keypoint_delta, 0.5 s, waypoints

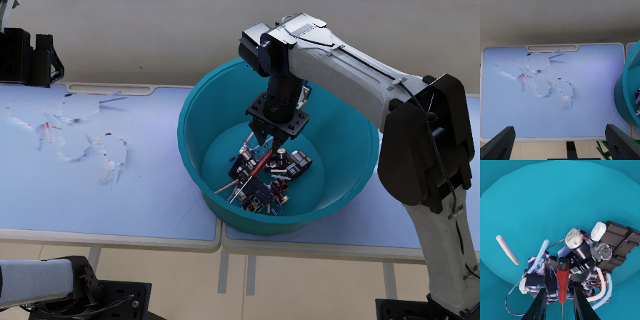R 36 646 376, -15 97 -19, 82 1 -57, 28. L -324 412 374, 3 87 49, 100 1 -7, 92. Camera 719, -3 88 47, 100 3 0

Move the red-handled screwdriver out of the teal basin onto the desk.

R496527491505499497498499502
